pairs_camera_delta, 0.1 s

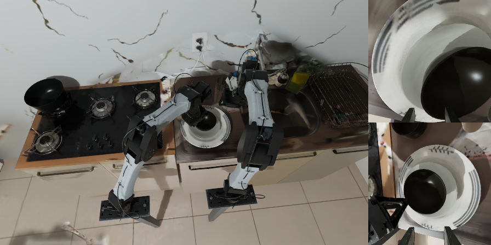R 177 -83 864, -35 24 91, 94 13 33, 33. L 61 -4 940, 18 39 90, 74 -66 14, 32. Camera 902, -3 -53 -85

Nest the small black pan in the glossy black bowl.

R: position x=-25 y=-35 z=+59 rotation rx=-1.9 ry=+7.1 rz=-2.1 grip=+1 | L: position x=-28 y=-34 z=-42 rotation rx=+2.1 ry=+0.6 rz=+0.2 grip=-1
